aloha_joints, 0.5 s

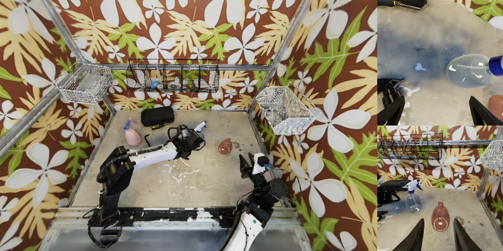R joints -45 9 9 -1 -56 0, 226 -328 222, 98 19 -5, 19 -98 0, 42. L joints -54 119 91 -31 -32 -67, 368 -50 105, 67 -5 -74, 25 -93 28, 93. Camera -48 -54 797, 62 -1 -78, 0 -100 1
[-0.949, 2.075, 1.581, -0.537, -0.555, -1.166, 0.99, -0.794, 0.164, 0.161, -0.019, -0.975, 0.005, 0.44]

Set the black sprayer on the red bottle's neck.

[-0.800, 2.138, 1.796, -0.998, -0.214, -1.337, 1.00, -0.791, 0.160, 0.163, -0.038, -0.956, 0.003, 0.44]
